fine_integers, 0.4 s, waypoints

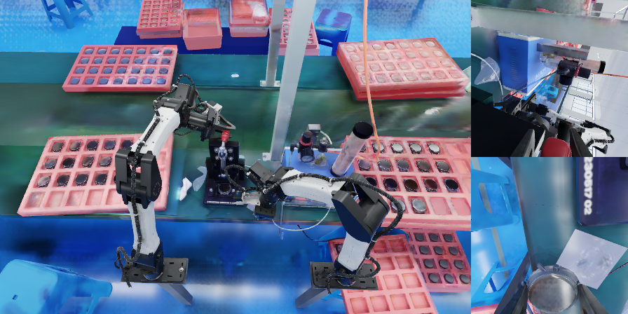R 207 -43 37, 0 18 -98, 99 -11 -2, 48. L 391 72 262, -5 -94 -33, 13 -33 93, 33. Camera -196 35 978, 56 2 -83, 3 -100 0
20698,-4293,3668,-22426,-19962,-1803,4807,39126,7183,26154,19080,952,-1360,3336

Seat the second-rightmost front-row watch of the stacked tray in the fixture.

22205,-2671,5514,-22267,-20144,-3263,4492,39610,7988,24320,19462,1631,-1549,3054
